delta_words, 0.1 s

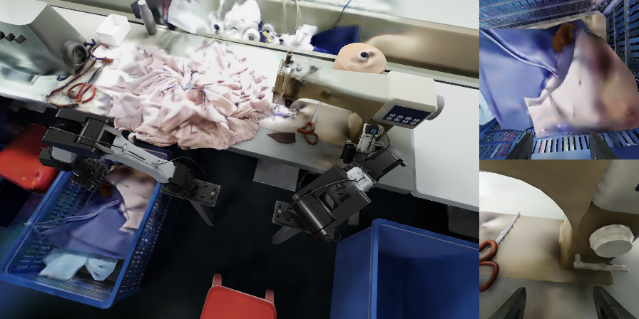R 417 725 398, 23 46 86, 97 -10 -20, 67. L -589 902 328, -18 98 3, 40 4 92, 54. Camera 833, 0 91 42, 100 0 0

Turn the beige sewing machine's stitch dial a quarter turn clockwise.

R right 38 up 19 near 8 tipaway 5 ccw 2 tipright 5 close 1 L right 0 tipaway 0 open 1
